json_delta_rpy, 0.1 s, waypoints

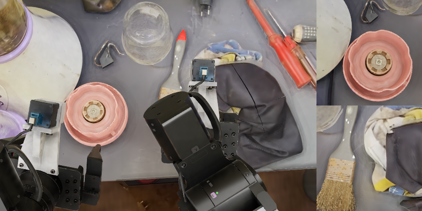R 304 -67 121, 53 -11 -84, -18 -98 1, 59. L 284 132 158, 60 -24 -76, -33 -94 3, 95. Camera 193 9 824, 19 -3 -98, -14 -99 0

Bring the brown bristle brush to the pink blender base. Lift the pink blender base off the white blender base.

{"right": {"position": {"x": 14.7, "y": 20.2, "z": -28.9}, "rotation": {"roll": 0.3, "pitch": -3.8, "yaw": -3.9}}, "left": {"position": {"x": 12.7, "y": -10.7, "z": -14.0}, "rotation": {"roll": -1.1, "pitch": -6.7, "yaw": -6.2}}}
